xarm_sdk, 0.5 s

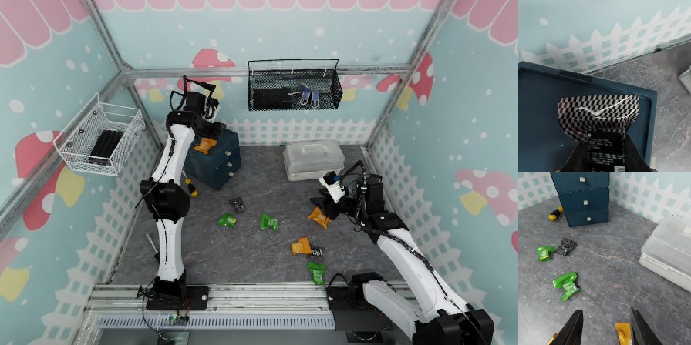R 278 -173 214, 61 62 -49, 71 -71 -1, 44. L 559 209 263, 63 -22 -74, -33 -94 0, 30. Camera -136 30 859, 63 0 -78, 0 -100 0
right.set_servo_cartesian([277.7, -173.3, 214.4, -179.1, -60.9, 44.3])
right.set_gripper_position(405)
left.set_servo_cartesian([558.6, 209.0, 263.1, -179.9, -42.2, -19.3])
left.set_gripper_position(273)

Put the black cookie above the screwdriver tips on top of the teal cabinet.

right.set_servo_cartesian([277.6, -173.2, 214.4, -179.0, -60.9, 44.1])
right.set_gripper_position(409)
left.set_servo_cartesian([571.4, 200.4, 248.8, -180.3, -42.9, -21.1])
left.set_gripper_position(0)
